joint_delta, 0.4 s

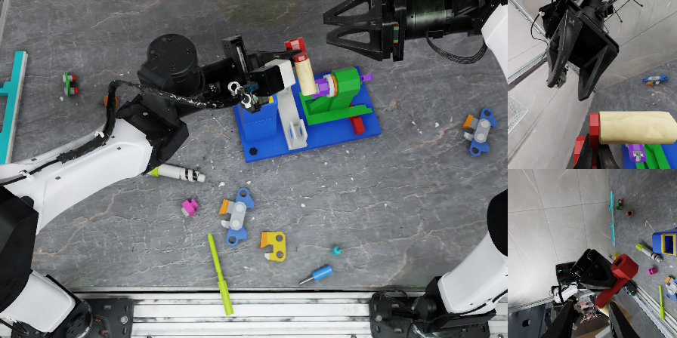R joints 5 106 103 -63 -72 31, 376 -111 313, 4 96 -27, -12 -27 -96, 34. L joints -36 98 57 37 32 41, 357 -58 269, 38 -92 -3, -73 -28 -63, 5. Camera 3 6 815, 32 -1 -95, -1 -100 1

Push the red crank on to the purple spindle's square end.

L496470566311483343495
